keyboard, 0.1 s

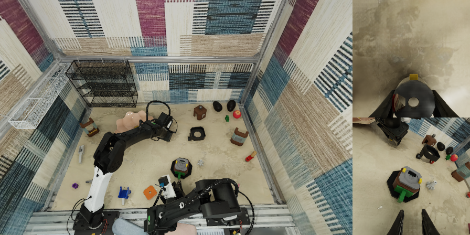R -6 774 249, 16 40 90, 90 -44 3, 24. L -71 865 574, 20 88 42, 90 0 -43, 48. Camera 893, -1 77 64, 100 1 0

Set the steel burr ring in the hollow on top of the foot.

L> x10
